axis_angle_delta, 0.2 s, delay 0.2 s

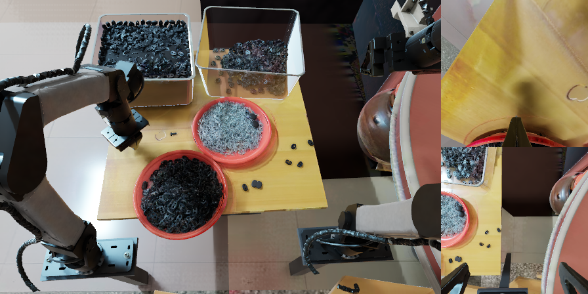R 271 -348 313, 46 -1 -89, 0 -100 1, 93. L 276 216 53, -3 1 -100, 70 -72 -3, 2. Camera -121 5 714, 50 -3 -87, -6 -100 0

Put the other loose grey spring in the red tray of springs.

right position: 0.0 0.0 0.0
left position: 0.1 -0.1 1.8; rotation: -0.42 -0.91 0.00 1.6; gripper: 0.0
